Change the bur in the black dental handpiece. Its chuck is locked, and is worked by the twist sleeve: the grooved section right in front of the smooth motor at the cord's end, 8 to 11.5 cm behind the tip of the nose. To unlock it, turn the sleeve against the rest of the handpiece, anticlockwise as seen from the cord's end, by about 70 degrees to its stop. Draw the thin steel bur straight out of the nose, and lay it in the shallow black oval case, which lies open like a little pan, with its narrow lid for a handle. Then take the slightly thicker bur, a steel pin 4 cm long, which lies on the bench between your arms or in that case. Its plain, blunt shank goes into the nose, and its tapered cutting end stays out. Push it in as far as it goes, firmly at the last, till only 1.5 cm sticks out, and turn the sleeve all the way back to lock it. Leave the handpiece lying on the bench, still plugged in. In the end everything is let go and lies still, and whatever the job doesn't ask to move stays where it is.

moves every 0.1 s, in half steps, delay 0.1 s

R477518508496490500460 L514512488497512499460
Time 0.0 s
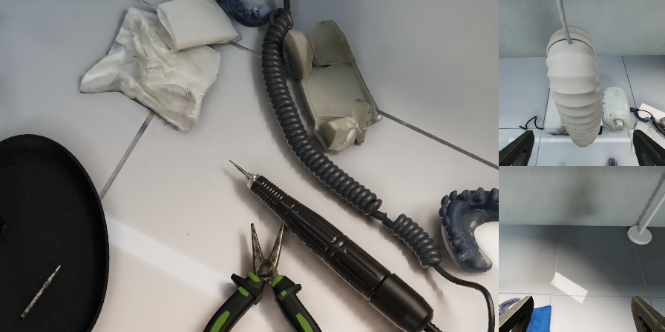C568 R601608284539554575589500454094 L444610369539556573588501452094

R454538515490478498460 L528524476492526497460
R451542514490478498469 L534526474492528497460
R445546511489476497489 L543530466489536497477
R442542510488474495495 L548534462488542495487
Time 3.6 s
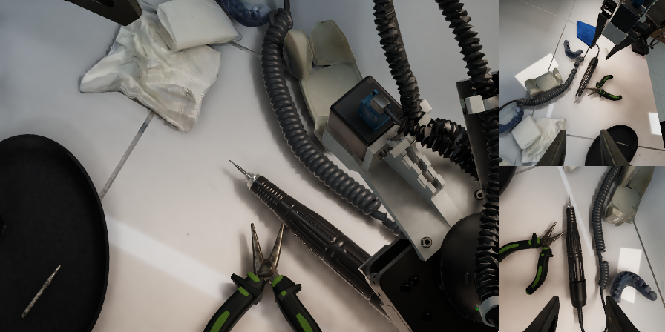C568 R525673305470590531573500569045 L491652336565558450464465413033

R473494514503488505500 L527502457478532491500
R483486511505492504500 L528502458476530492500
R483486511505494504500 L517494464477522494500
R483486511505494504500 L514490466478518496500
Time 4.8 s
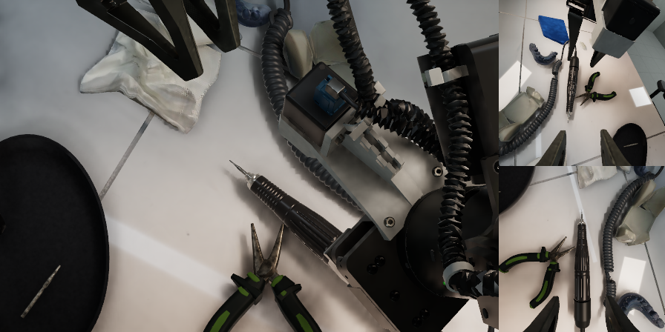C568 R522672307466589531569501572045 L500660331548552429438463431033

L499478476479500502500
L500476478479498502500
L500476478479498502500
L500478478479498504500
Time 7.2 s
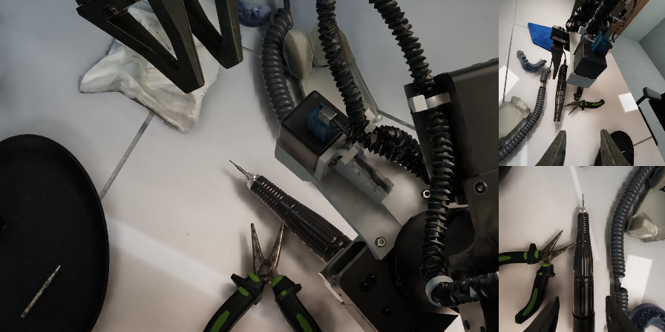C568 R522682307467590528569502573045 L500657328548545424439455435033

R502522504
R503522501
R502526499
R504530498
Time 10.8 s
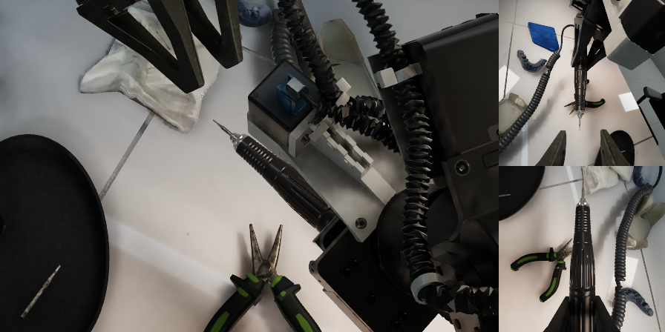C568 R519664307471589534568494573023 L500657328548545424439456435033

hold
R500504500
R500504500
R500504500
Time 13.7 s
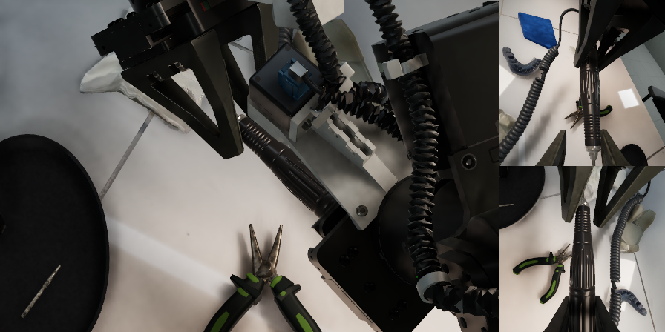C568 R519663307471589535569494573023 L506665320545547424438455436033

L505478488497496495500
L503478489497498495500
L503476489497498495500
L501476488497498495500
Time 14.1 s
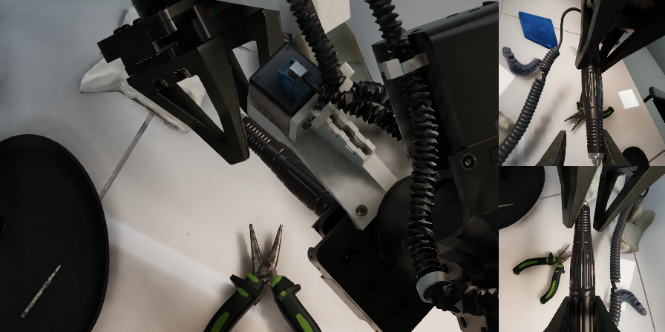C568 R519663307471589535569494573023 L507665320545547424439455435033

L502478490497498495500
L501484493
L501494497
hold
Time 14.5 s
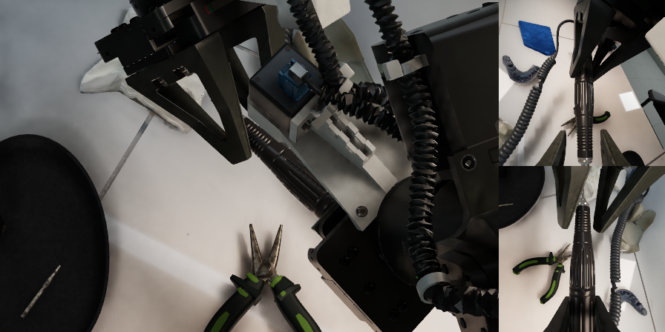C568 R519664307471589535569494573023 L507662319547545424438456435033

hold
hold
hold
L500502500500500500468
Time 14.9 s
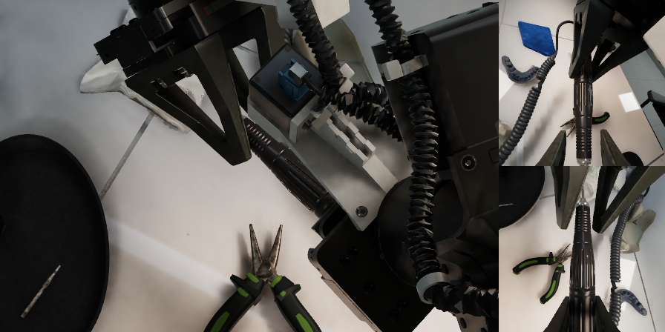C568 R519664307471589535569494573023 L507662318547545424438455435033

L500502500500500500468
L500500500500500500487
L500500500500500500487
L500500500500500500487
hold
R500500500504500498490
R500500500511500490490
R501500502519500481490
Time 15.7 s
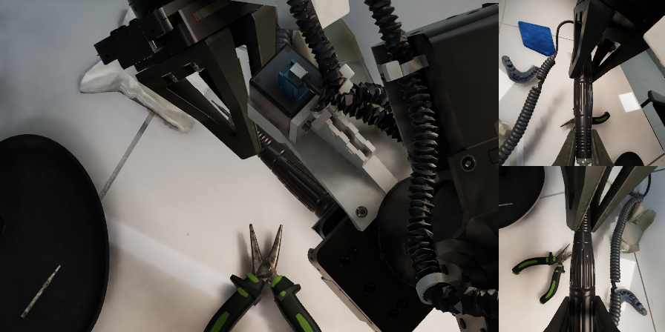C568 R519664307471589536569493572023 L507662319547546424438456435015

R503496501529500474490
R505492502535500468490 L502494499
R508488503538498465490 L502492499
R509486504541496461490 L502490499
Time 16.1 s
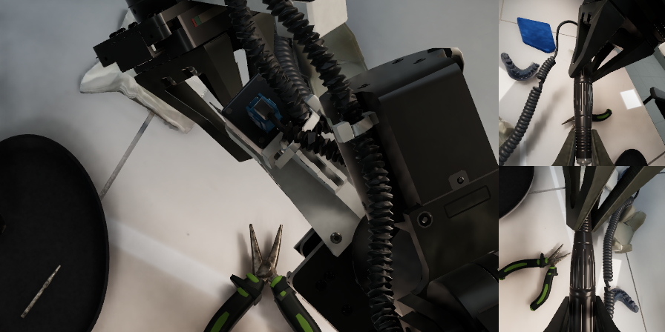C568 R519665307483586548568475569023 L506663319546547425437457435015

R509484504541496461490 L503490501494498501490
R509484504541496458490 L503490501494498501490
R510484506540496459490 L503492501
R510484506540496459490 L505492502
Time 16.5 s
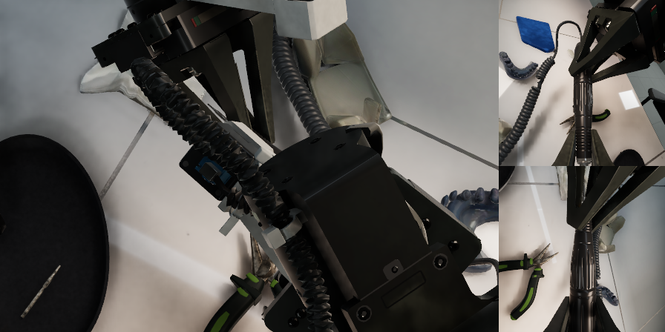C568 R519665307498577564560450562023 L506663318546547424439455435015

R512484505540496459490 L505494502
R510486506540496459490 L505494502
R509486504538498460490 L503496501
R506488503537498458490
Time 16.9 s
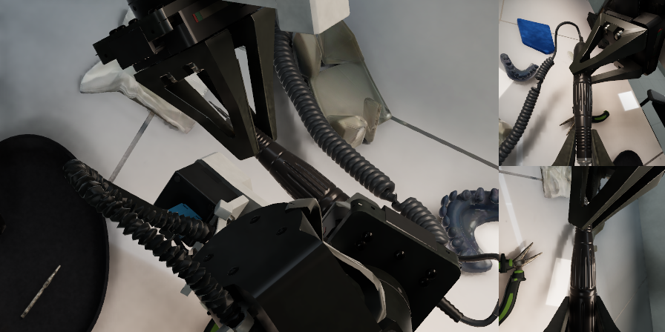C568 R520664308510562578549429551023 L506662318546546424439455435015

R506492503537498458490
R505492506537498458490
R505492504537498458490
R505492504536500457490 L501504502
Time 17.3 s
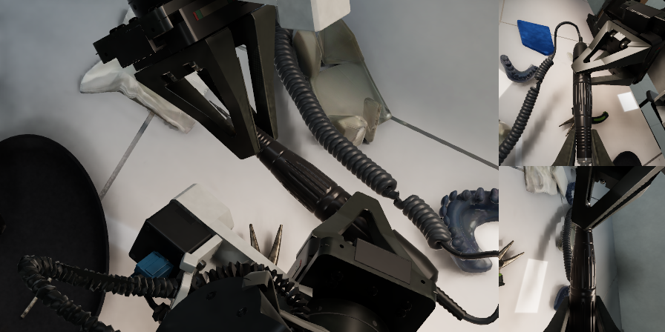C568 R520663308519543588535413535023 L507662319546546424438456435015

R504492503525500467490
R503490501514500475490
R502492499504498482490 L499502498496496505490
R500496500502498486490 L499504498497498506490
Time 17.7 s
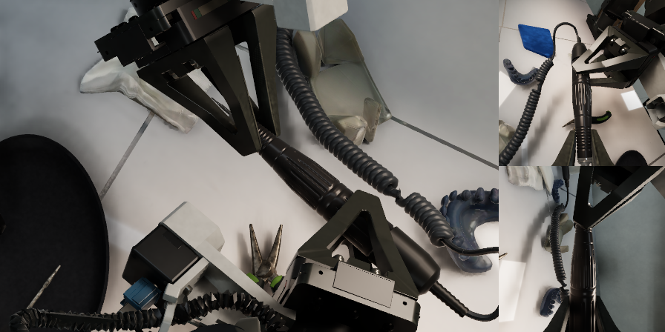C568 R520662309523532592526407526023 L507661319547545424436458435015

R500498500501498488490 L499506498498498505490
R498500501500498491490 L497506499498498505490
R497500499499498494490 L496508497498498505490
L496508497
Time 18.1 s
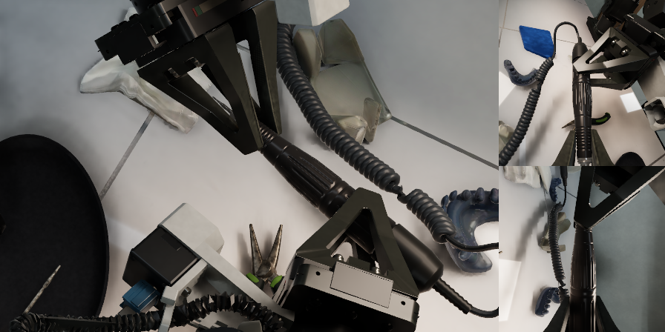C568 R521662309524530592523406525023 L507661319548544424437457435015

L496508497
L496508497
R497502499503498494490 L496508497
R497502499510500488490 L496508497
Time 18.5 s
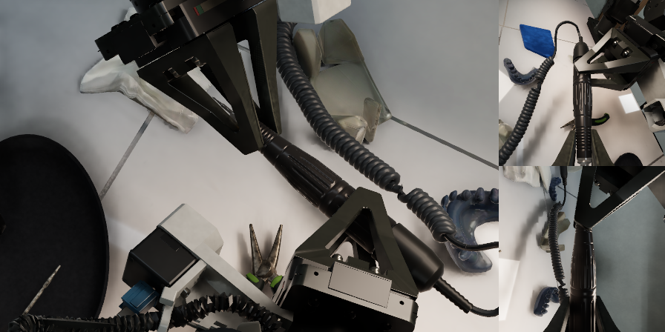C568 R521662309524529592521405524023 L507661319548544424438455435015

R500502500514500484490 L497506499
R501498502516498483490 L500504500
R502496504511498487490
R501494502505498493490
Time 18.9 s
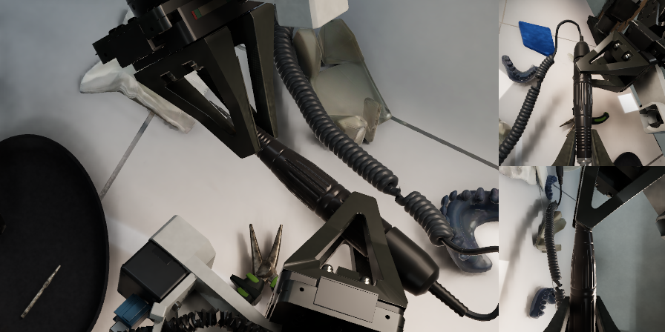C568 R520662309527520594515403517023 L507662319547545424439455435015

R501496502
hold
hold
hold
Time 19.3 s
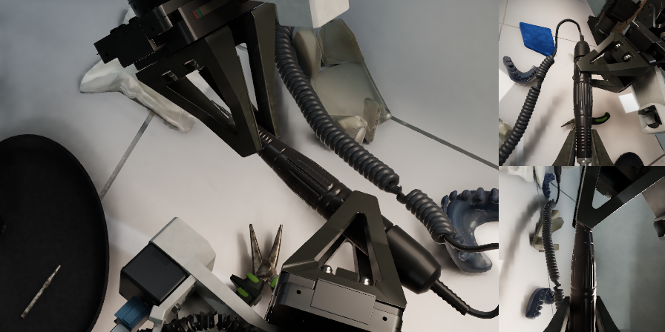C568 R520662309527519594513402516023 L507662319548545424438455435015

hold
R500498500504498495490
R498498501511498490490
R498498501510498493490
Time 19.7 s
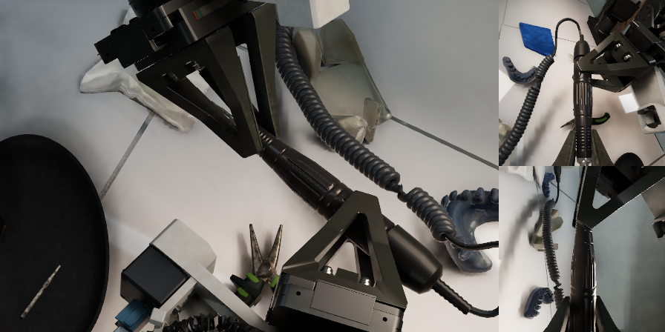C568 R521662309527517595510402515023 L507662319547545424438456435015

R498496501507500496490
R497494499
R497496499
hold
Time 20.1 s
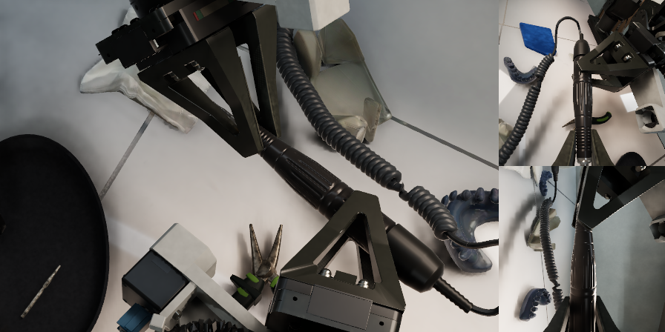C568 R521662309527514595507401513023 L507662319547545424438457435015

hold
hold
hold
L497498499499500503517
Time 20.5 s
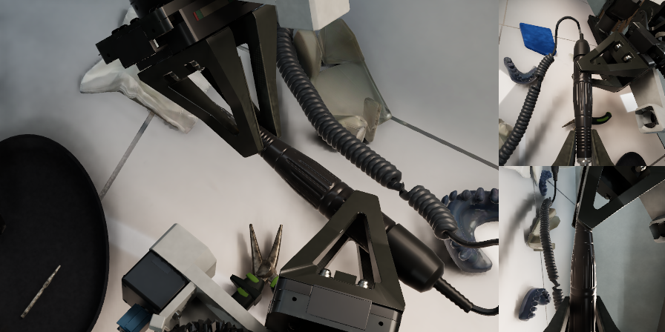C568 R521662309527514595507401513023 L507662319547545424437457435014

L497498499499500503517
L497500499501500502514
R506496503503504505490 L500502504
R509496504503504505490 L502504508505502497500
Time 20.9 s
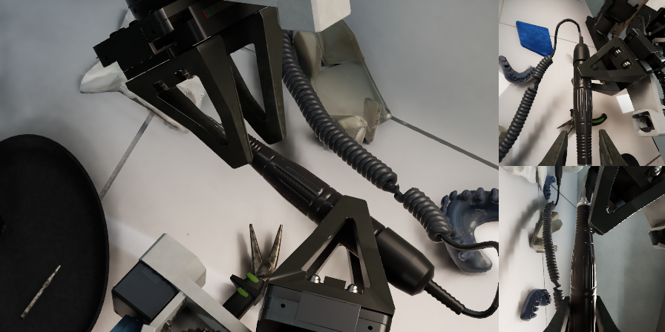C568 R519662308525514596505401514023 L507662318547544423439453436030

R509496504503504505490 L501504506507502496500
R506496503503502505490 L498504510519504502500
R504496503503502505490 L496504513531508508500
R504496503 L492504515543510514500
R505498502 L493498517550512514500
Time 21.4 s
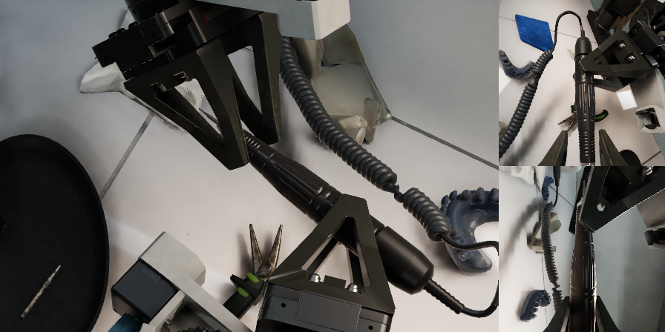C568 R519662308525514596506401513023 L506663318543551425439456435030

R505498502 L490496519554510517500
R504500500 L489500522553510520500
L486504525552508522500
L486504525552508522500
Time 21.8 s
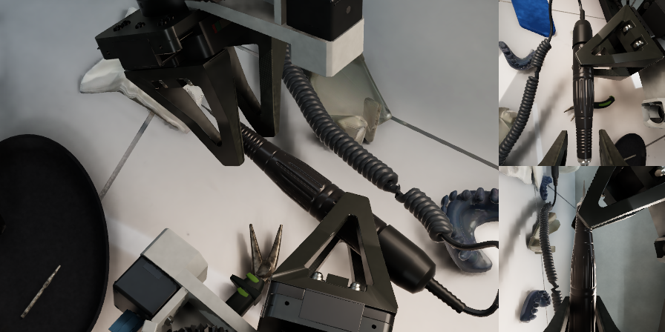C568 R519662309525514596508401512023 L505662319533569436437466430030

L484502526554508522500
L483498529554508522500
L484496531556508521500
L486496534556506521500
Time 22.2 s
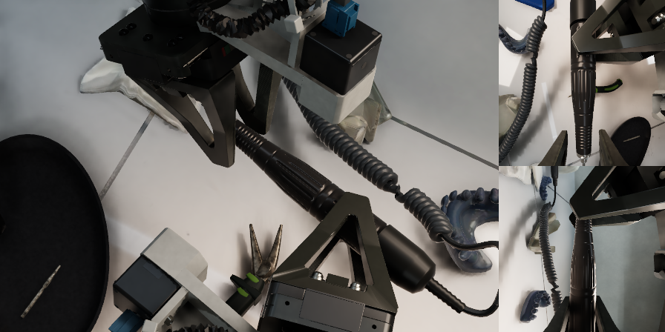C568 R519662309525514596508401512023 L504663320522585451436475427030

L485496532556506521500
L484494535557506518500
L486492539557506518500
L487488540557506518500
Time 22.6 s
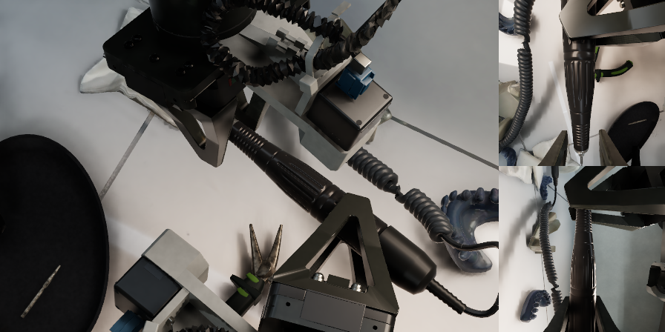C568 R520662308525514596507401512023 L501664321510595470434483427030

L490486541558506517500
L487486540558506517500
L490486537546502510500
L494484537534500505500
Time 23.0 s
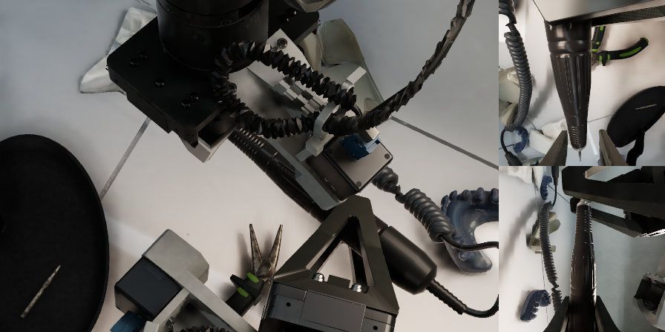C568 R520662308525514596507401512022 L500665322499599490430492429030

L500482534522498500500
L502482530519498497500
L504482525516498496500
L505482522513498495500
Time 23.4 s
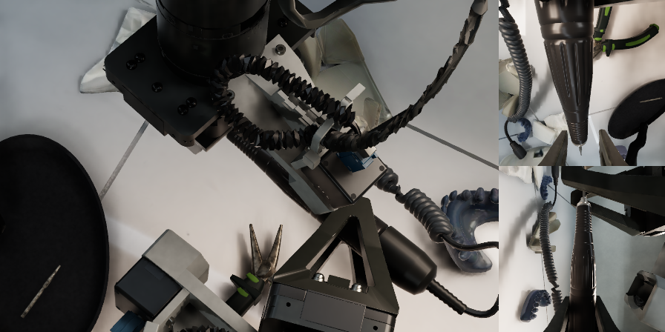C568 R520662308525514596507401512022 L499665324497600495431494428030

L506484520512498496500
L505486513509498495500
L502494508
hold
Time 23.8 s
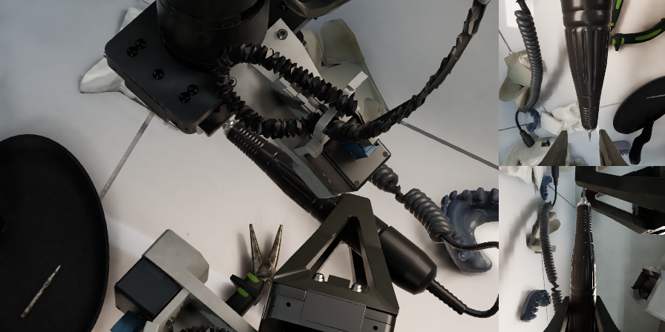C568 R520662308525514596507401512022 L500662326499600500431499427030

hold
hold
L502504499
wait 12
L498504492497496499483
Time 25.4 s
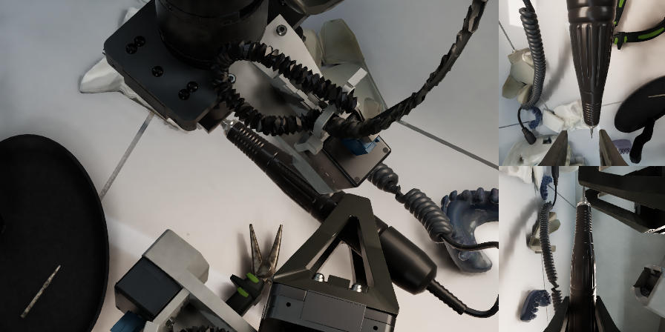C568 R520662308525514596507401512023 L500662326499600501431500427030

L494504485494492497483
L495504487494492497491
L499496489495494496500
L505490493499498494487
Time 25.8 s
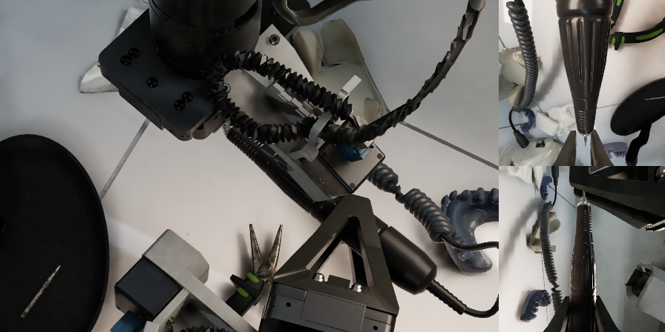C568 R520662308525514596507401512023 L499664325498600499434498425014

L503488494499498494487
L503490494
L503490496
L503490496
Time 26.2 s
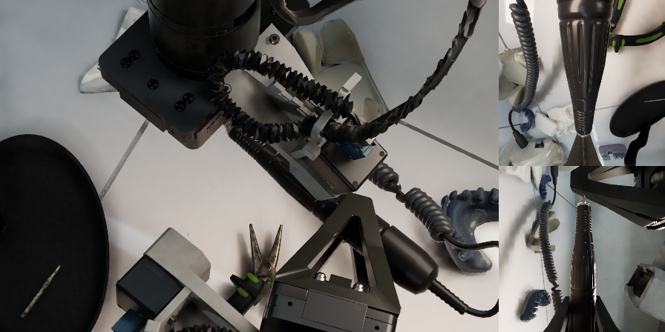C568 R520662309526513596508401512023 L499664325500600499435499424001

L503492496
L500494500
L495496503
R498504501 L488498508
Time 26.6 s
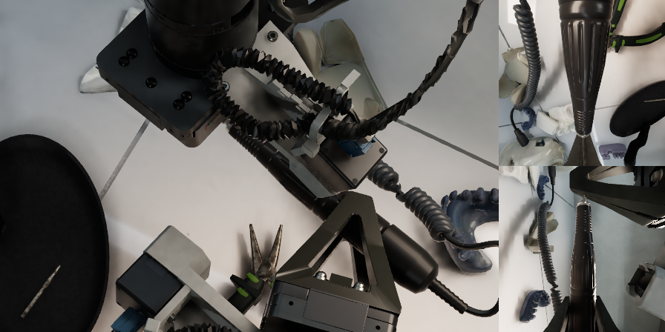C568 R520661309526513596509401511023 L499663325501600499435500424001

R498504501 L484498513
R498504501 L477498516
L469498523
L462498531
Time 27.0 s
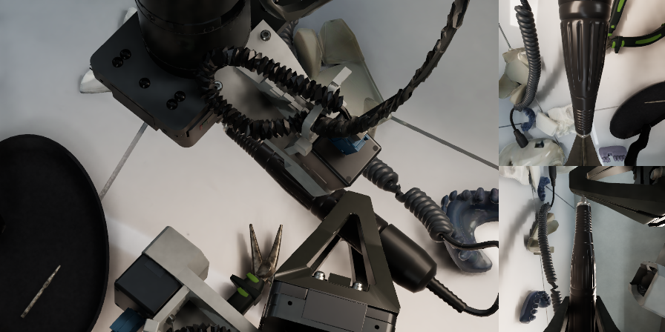C568 R519661309525513596509401511023 L498663325503600497435500424001

R504502498 L458496540503504505500
R507504496488504506490 L440496558505508506500
R512506494475504517490 L421498575509512509500
R516508492476506515490 L423498574512510510500
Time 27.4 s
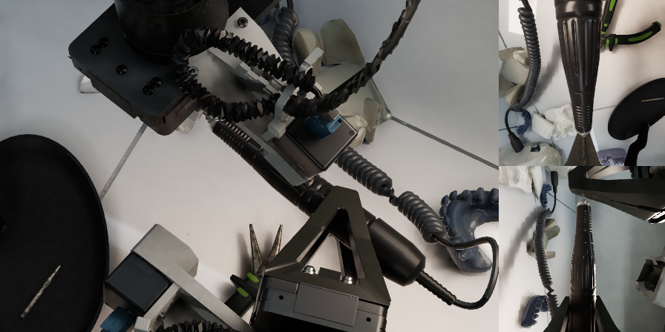C568 R516661310521518596512402516023 L495663326508599490433498426001

R527516486472508519490 L414504590518512513500
R535526484466512522490 L396516604522514520500
R540528482470514516490 L400520602525512526500
R551530476465518516490 L388522596531518529500
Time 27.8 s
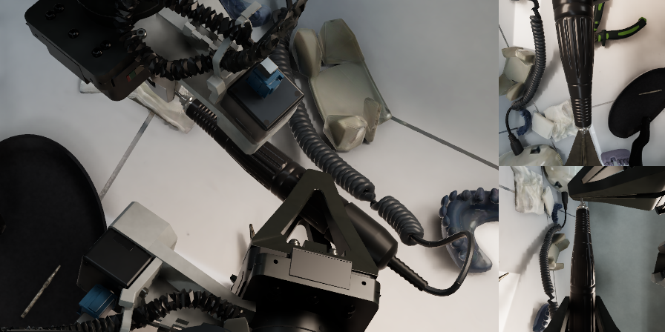C568 R512659311510533594526408529023 L492661329517597483428500430001

R564534471462520513490 L374532592535524533500
R567532472468520503490 L379532588535520536500
R577532471465524502490 L377536575535524541500
R586536471460526501490 L373546559536528547500
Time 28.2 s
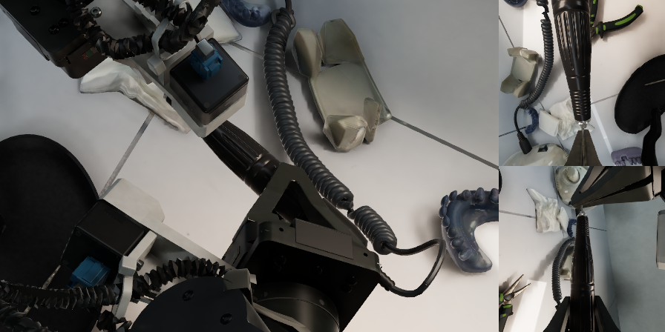C568 R509658311500545589541418541023 L489661331523596484422508438001

R588536470452524503490 L367554548537532549500
R591532471461526495490 L370546549533524550500
R592528473461526495490 L366550540533528555500
R593528474470526486490 L366548540529520560500
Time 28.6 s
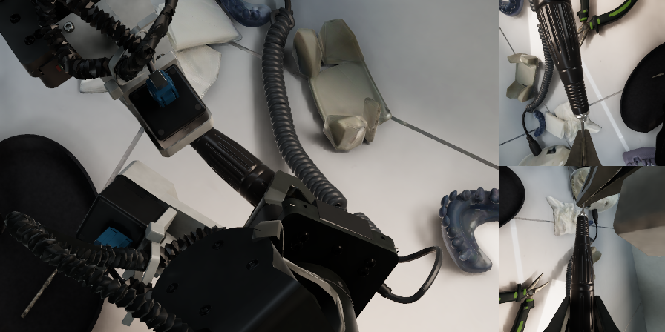C568 R508660309490559580550433555023 L488663330528595487417517447001

R592526477476526479490 L366548542527514560500
R593522479474526484490 L364550525525518561500
R565510487470520502490 L399542487512528545500
R523490492472510524490 L440532463508536528500
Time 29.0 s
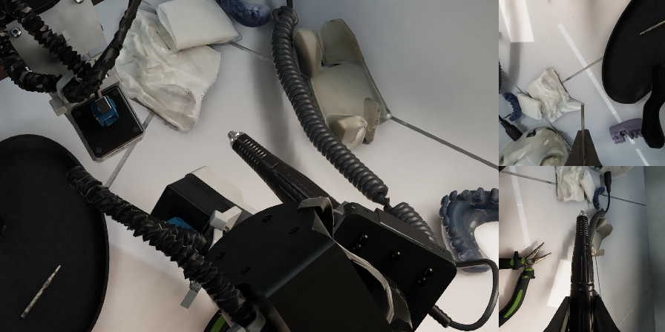C568 R521667306504572569550439561023 L474669334508600498412506453001

R496476497475504533490 L463526459506534520500
R481468503481500537490 L472524463504530516500
R477468503488498529490 L479518482503520514500
R479470502491498525490 L483514489504516512500
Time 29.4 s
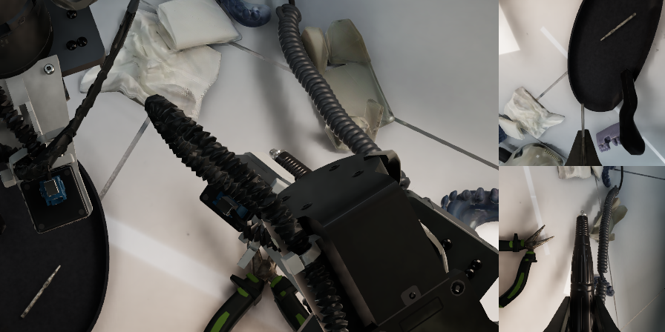C568 R523667305499581558558453566023 L471672327503600498406502467001

R479470504492498524490 L486514491505514509500
R481468507492500524490 L486516487505516509500
R482466509494500523490 L489514488505516509500
R480466508496500522490 L490514489504514507500
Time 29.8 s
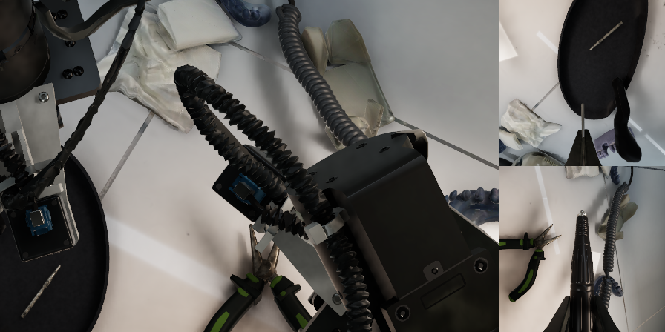C568 R523668304494585553561461569023 L471673324502600498404502472001

R481470507496498522490 L491514491504514507500
R481470507495498521490 L489514492505512506500
R482468509498498519490 L491510496505510506500
R480468510501498515490 L490508503505508506500
